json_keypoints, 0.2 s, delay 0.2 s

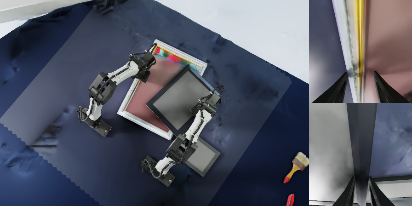R 390 -221 71, 0 4 -100, -16 -99 -4, 30. L 376 180 31, 0 -1 -100, 18 -98 1, 58. Camera 116 -121 1474, 13 10 -99, 60 -80 0
{"right": {"points": [390.0, -225.4, 190.8, 393.5, -196.4, 71.8, 385.6, -245.3, 69.9]}, "left": {"points": [375.7, 180.9, 151.5, 383.2, 141.6, 31.8, 368.9, 218.4, 31.2]}}

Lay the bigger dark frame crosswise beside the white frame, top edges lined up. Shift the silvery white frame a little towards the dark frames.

{"right": {"points": [373.2, -277.7, 185.4, 380.1, -264.2, 65.9, 370.1, -281.5, 65.1]}, "left": {"points": [375.8, 180.6, 148.5, 378.6, 162.2, 28.4, 371.7, 199.2, 28.5]}}
